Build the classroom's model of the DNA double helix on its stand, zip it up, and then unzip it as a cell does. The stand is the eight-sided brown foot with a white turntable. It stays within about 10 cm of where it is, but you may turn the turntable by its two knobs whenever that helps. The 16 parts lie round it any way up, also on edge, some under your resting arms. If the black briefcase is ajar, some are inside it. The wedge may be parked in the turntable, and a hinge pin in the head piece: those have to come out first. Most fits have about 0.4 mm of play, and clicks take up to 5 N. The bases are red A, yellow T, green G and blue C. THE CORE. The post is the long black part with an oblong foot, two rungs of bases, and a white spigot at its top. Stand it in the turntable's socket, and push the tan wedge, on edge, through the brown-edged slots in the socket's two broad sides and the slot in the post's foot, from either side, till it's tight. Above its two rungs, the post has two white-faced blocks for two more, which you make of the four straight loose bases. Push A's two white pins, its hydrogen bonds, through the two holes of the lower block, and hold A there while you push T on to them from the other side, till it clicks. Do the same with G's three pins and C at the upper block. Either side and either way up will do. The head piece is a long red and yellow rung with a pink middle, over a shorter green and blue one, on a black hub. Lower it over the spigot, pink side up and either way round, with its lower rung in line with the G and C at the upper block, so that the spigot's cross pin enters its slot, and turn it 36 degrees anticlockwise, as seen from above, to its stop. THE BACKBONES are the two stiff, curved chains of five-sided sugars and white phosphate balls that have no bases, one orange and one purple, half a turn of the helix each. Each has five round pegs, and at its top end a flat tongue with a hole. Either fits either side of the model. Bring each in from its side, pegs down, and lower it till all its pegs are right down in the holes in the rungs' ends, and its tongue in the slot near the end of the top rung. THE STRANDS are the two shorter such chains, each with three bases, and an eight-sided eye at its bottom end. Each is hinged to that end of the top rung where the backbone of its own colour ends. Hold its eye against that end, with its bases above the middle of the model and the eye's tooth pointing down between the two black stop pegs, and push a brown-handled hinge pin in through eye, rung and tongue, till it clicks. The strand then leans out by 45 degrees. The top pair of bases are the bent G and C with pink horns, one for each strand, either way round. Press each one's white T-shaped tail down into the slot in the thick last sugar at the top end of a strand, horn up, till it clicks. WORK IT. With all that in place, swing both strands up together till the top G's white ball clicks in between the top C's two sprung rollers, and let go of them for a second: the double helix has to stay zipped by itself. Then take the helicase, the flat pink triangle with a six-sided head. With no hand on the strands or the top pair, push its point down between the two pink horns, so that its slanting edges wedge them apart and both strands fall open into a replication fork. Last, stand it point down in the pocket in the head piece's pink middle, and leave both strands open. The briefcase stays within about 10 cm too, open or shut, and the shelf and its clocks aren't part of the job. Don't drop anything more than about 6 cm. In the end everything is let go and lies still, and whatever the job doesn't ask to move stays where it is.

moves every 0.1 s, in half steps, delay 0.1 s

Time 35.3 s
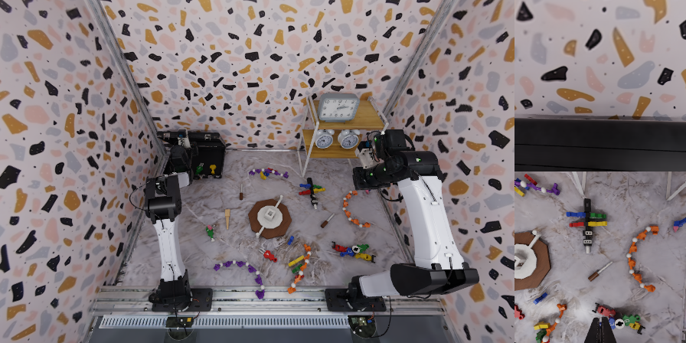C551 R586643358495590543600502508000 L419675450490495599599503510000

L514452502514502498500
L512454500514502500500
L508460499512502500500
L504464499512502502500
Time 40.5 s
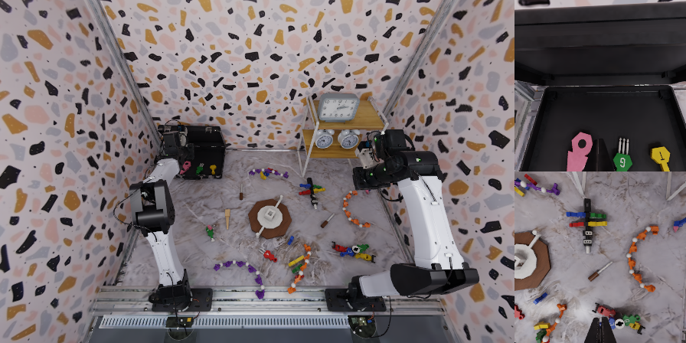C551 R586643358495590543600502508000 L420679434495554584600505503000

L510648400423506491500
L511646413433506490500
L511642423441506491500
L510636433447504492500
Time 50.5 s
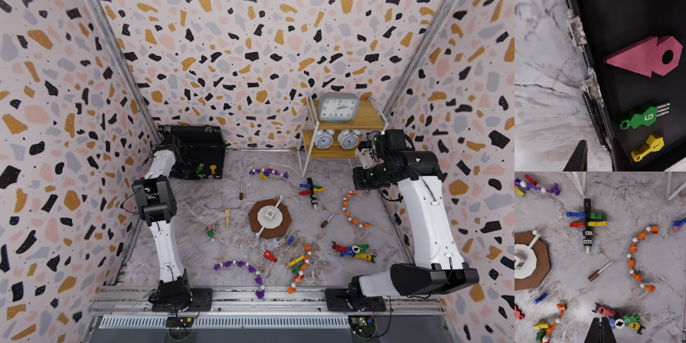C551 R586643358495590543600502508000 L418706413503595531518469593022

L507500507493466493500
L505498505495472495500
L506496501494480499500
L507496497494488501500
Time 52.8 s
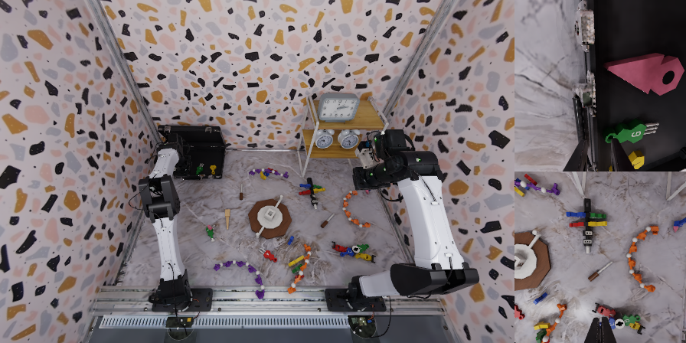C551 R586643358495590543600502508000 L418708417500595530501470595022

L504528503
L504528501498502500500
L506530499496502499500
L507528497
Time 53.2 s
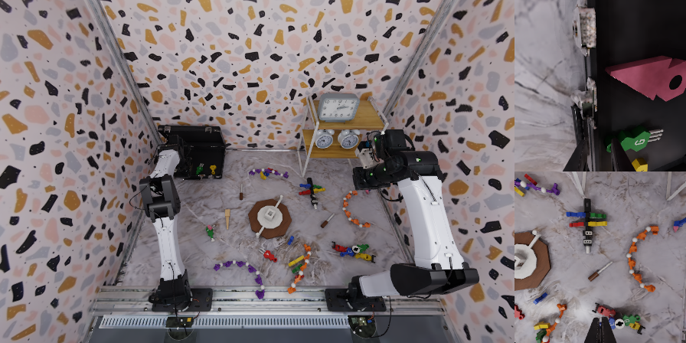C551 R586643358495590543600502508000 L418712417500595530501470595022

L505522497
L505512497
L504510499
L505510497
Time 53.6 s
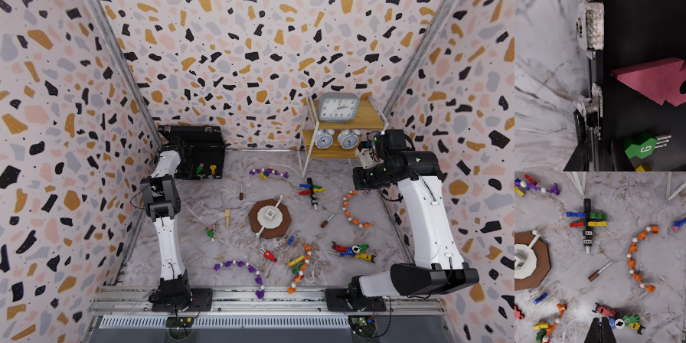C551 R586643358495590543600502508000 L418713417500596529501471596022

L505510497
L505508497
L504502499
hold
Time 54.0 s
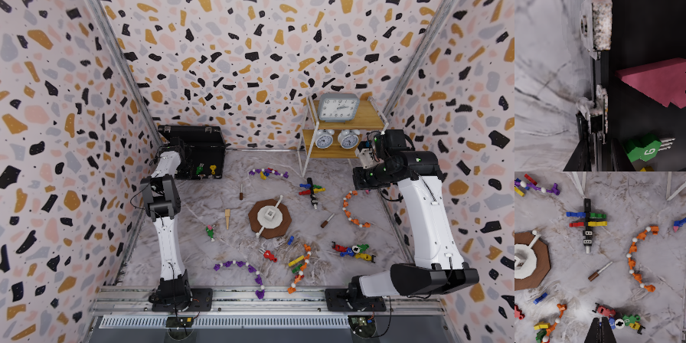C551 R586643358495590543600502508000 L419714417500596529501471596022

hold
hold
hold
hold
hold
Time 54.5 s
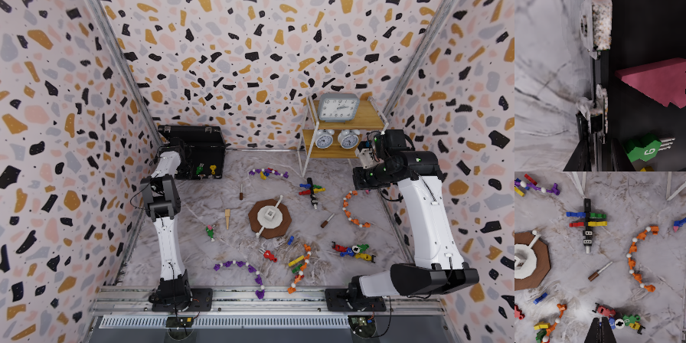C551 R586643358495590543600502508000 L419714417500596529501471596022

hold
L502502500498500498493
L504502501498500498493
L502500502500500498489
L500500502500500500490
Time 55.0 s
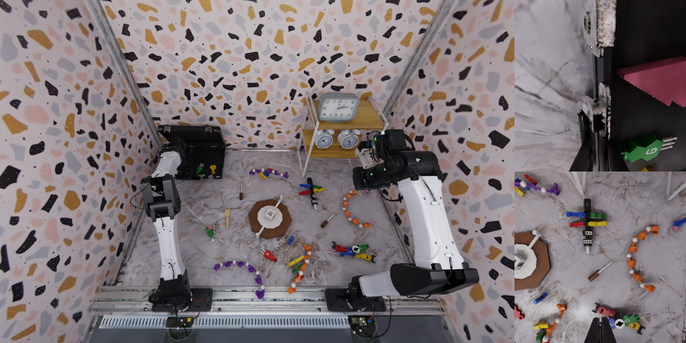C551 R586643358495590543600502508000 L419714417500596529501471596011

L496500501500500500493
L496500497498500500495
L496500497498500500495
L496500499500500500495
L494502485494498499494
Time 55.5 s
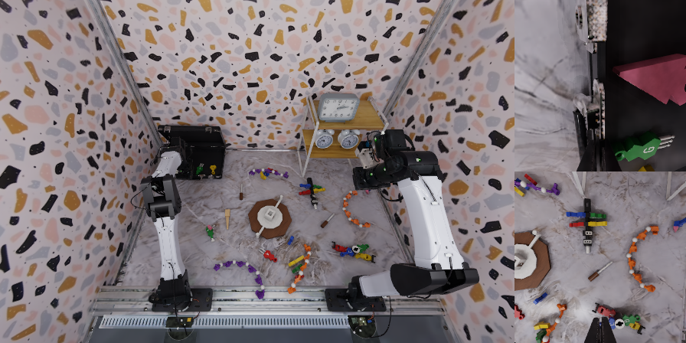C551 R586643358495590543600502508000 L419714417500596529501471596007

L494502471488498500494
L494500475490498501494
L495498479492500499494
L496496473494500499494
L498496469496500499494
L502498460
L501498452494500499494
L502498448492500499494
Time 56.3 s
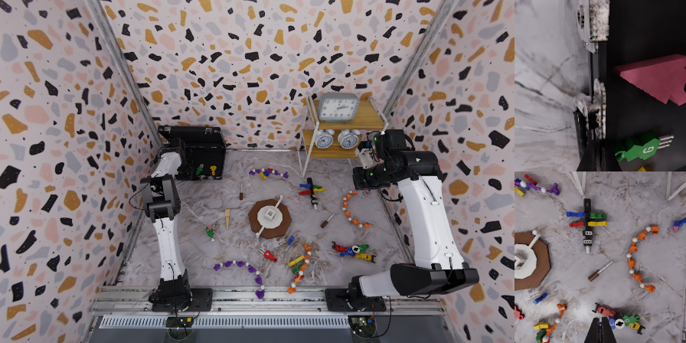C551 R586643358495590543600502508000 L420714415500595530501470595007

L502498446492500499494
L502500444492500499494
L500500441492498499494
L500500441490498499494
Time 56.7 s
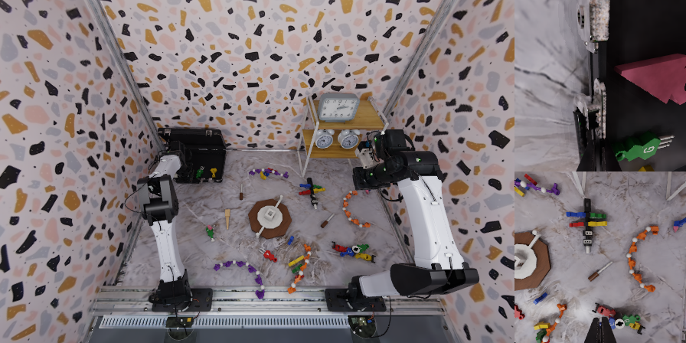C551 R586643358495590543600502508000 L420714411500595530502470595007

L500500441490498499494
L501500439490498499494
L499502437490498499494
L499502435490498499494
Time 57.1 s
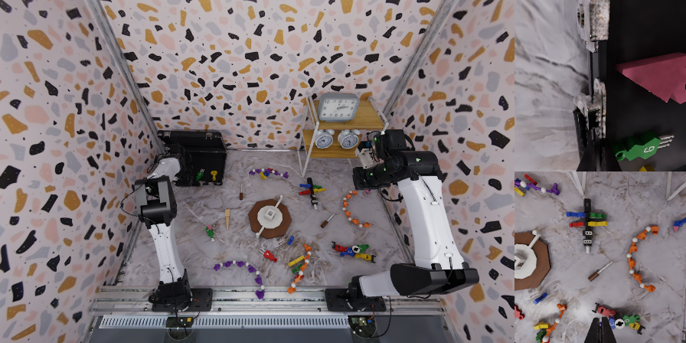C551 R586643358495590543600502508000 L421714406501595530502470595007

L499502435488498498494
L497504435488498500494
L497504439488496500494
L496504441488496500494
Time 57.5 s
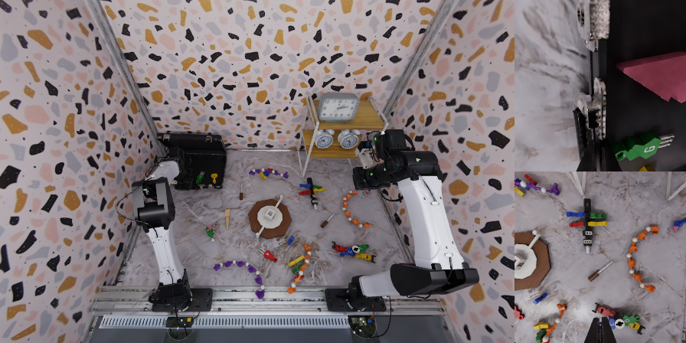C551 R586643358495590543600502508000 L422714402501595530502470595007

L495504449488496500494
L495504449486496500494
L496504447486496500494
L496506441486496500494
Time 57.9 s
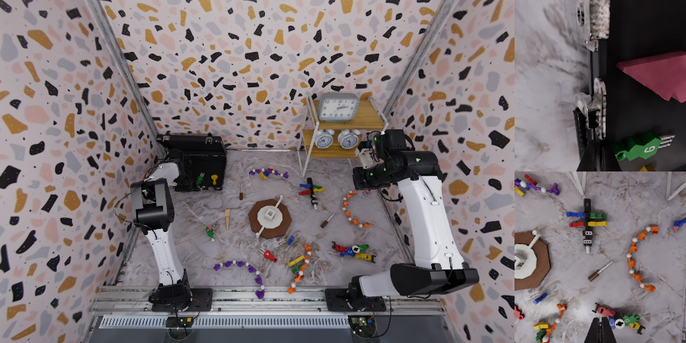C551 R586643358495590543600502508000 L422714400501595530502470595007

L497506439486496500494
L496506445486498500494
L495504453486498500494
L494504457486498500494
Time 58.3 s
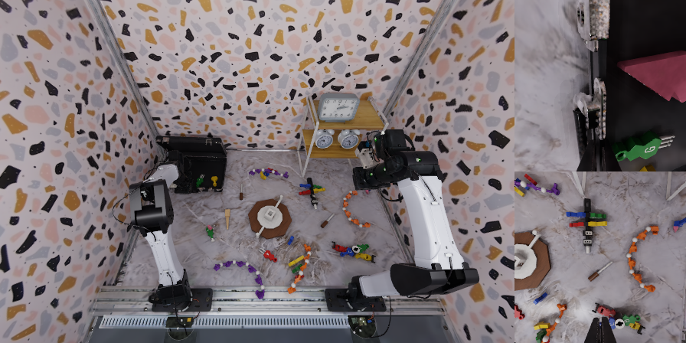C551 R586643358495590543600502508000 L422714398501595530502470595007

L494504457486498500494
L494506457486498500494
L494506457486498500494
L496506459486498500494
L495504465488496500494
L496504473490496501494
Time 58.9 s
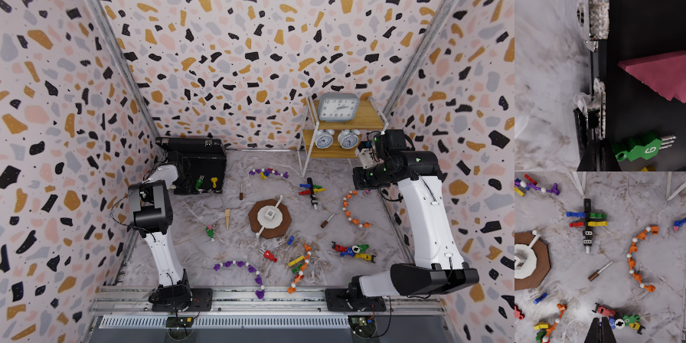C551 R586643358495590543600502508000 L422714395501596528502472596007

L497504481494496501494
L497504490
L497504495
L498504498
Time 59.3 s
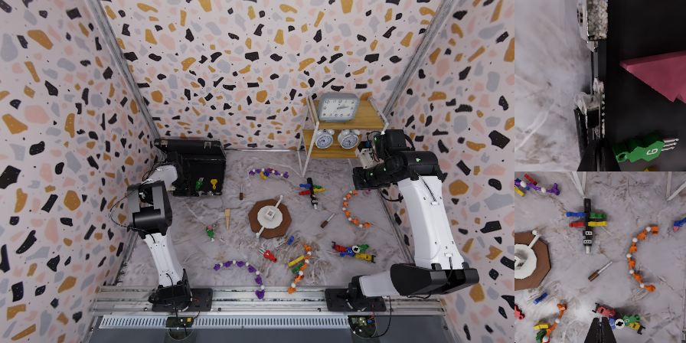C551 R586643358495590543600502508000 L422714392501597525502475597007

L498504500
L498504500
L498504500
L498504500
L498504500
L498504500
L498504500
L498504500
L498504500
L498502500
L500500500500500500494
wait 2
L500500500500500500514
L500500500500500500514
L500500502500500500512
L502494512506502499500
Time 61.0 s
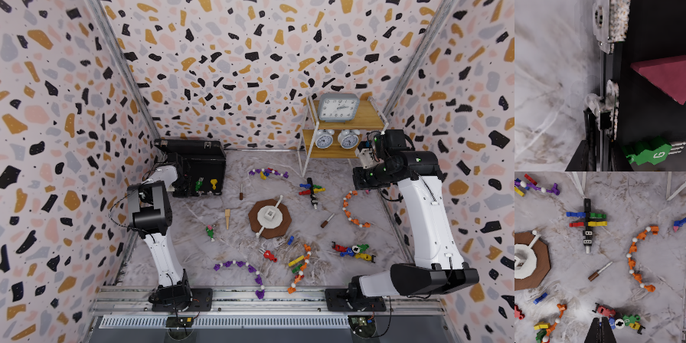C551 R586643358495590543600502508000 L422715391500597523501477597020

L502494512506502499500
L502494512506502499500
R501514533501474482528 L503488505502502498500
R503528565501446462528 L505482495500502498500
R496556594497424449518 L503470490
R492572610496412445500 L504456488
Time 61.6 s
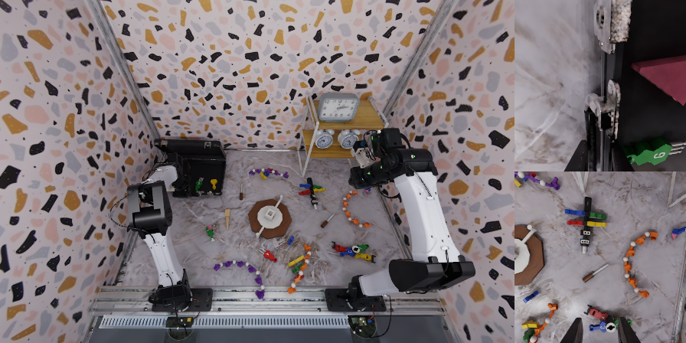C551 R587648364497592540596492525027 L422715391500597523501477597020

R483582607494408447500 L504448486
R481588600492408446500 L501440490
R479596592489408448500 L504432501508510499500
R476604585485406449500 L506424511512516498500
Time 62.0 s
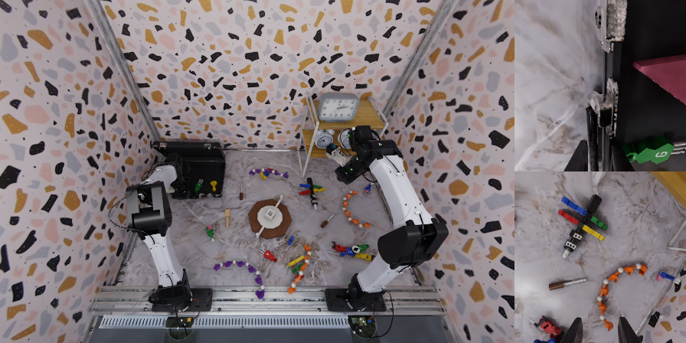C551 R584661378502594534576476561027 L422714387501598517500483598021

R475612575483408453500 L515408510523542497500
R474616569480408455500 L523396507531564496500
R474616555479414461500 L531382498539586498500
R473616545477420464500 L537378493547598499500
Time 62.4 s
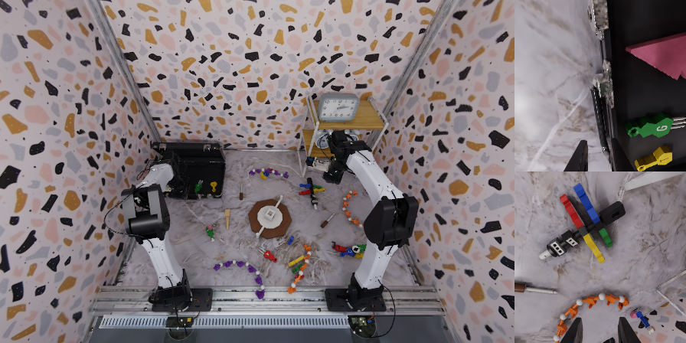C551 R580680390509596526537472589027 L423706383505598517516482597021

R476602527478436473500 L540382488550602503500
R478588515479448479500 L542386486554602504500
R483566506484462484500 L542388486557602508500
R488552500486468488500 L542390486561600509500
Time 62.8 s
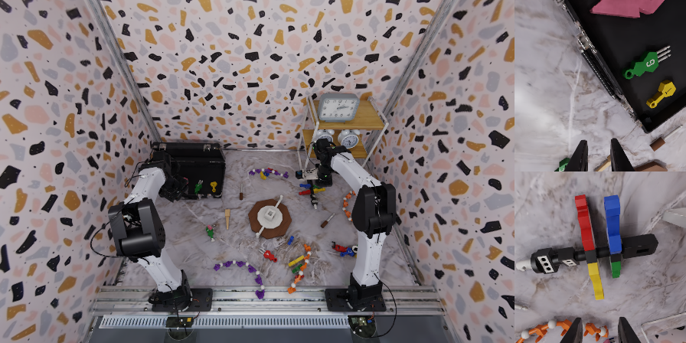C551 R576696395513597520505479598027 L427693375515595526555470578021

R492534497489478490500 L543394484565598513500
R497524493491486493500 L545396482569598514500
R497516492493492495500 L547398481570596518500
R497514490493494495500 L547400481572596520500
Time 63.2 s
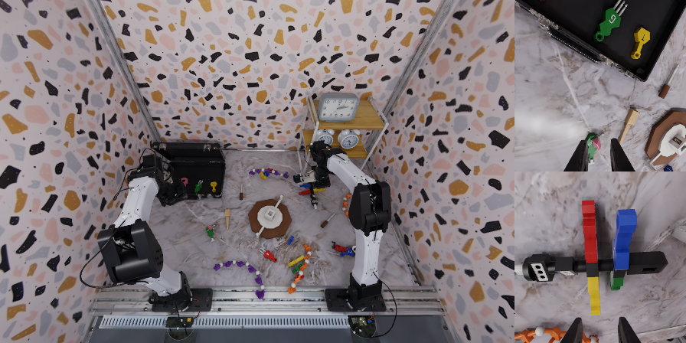C551 R575700396514597519495481598027 L432682365526590536585461536021

R497514490492496497500 L548404479575594523500
R497514490492496497500 L548408477577592523500
R497514490492496497500 L548412475579588526500
R499510490494498497500 L550412475581586528500
